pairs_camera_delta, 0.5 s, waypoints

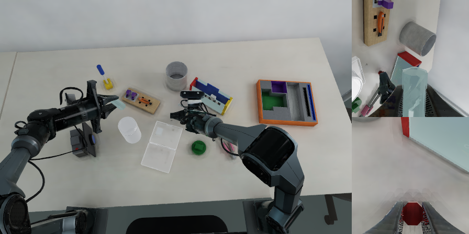R 64 -12 905, 2 -12 99, 100 3 -2, 20. L -198 -50 742, 62 -31 72, 9 -88 -46, 22. Camera 860, -1 -39 -92

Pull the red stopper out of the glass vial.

R: position x=+3 y=+0 z=+2 rotation rx=+0.2 ry=+0.3 rz=-0.2 grip=+22 | L: position x=+0 y=+0 z=+0 grip=-22
